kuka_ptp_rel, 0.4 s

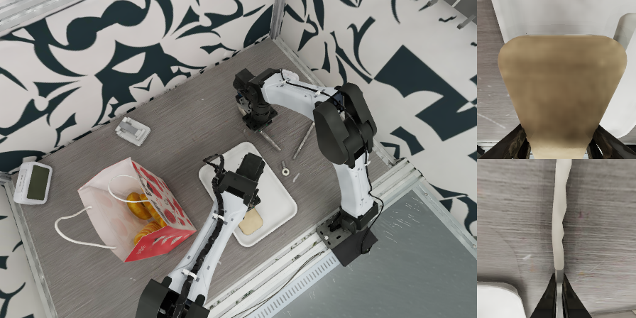R joints 6 128 97 -59 0 0, 416 -262 16, -2 -1 -100, 11 -99 0, 8. L joints -58 126 101 -65 0 -58, 223 -51 47, -1 1 -100, -1 -100 -1, 61. Camera 149 -10 747, 27 -17 -95, -55 -83 -1

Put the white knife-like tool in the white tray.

R: PTP_REL {A1 0.01, A2 -0.13, A3 0.02, A4 0.01, A5 0.06, A6 -0.07}
R: GRIP(1.5)
L: PTP_REL {A1 0.01, A2 0.46, A3 -2.07, A4 2.43, A5 -0.01, A6 0.00}
L: GRIP(55.8)
